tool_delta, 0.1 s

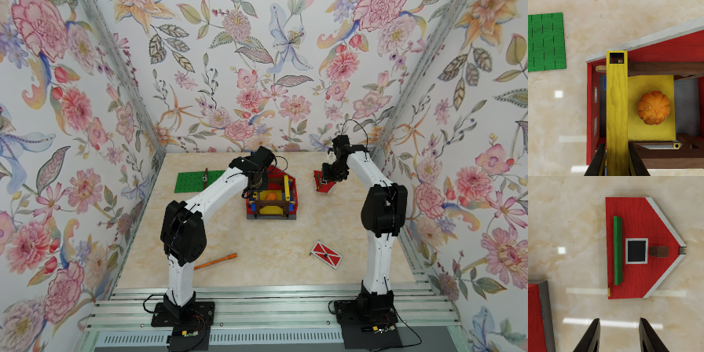R 290 764 636, -13 95 30, 99 14 -2, 31. L -29 698 546, 1 87 49, 100 -1 -1, 16. Camera 872, 1 76 65, 100 -1 0

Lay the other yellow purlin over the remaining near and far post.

R523519492507502499501 L503507511499501500484
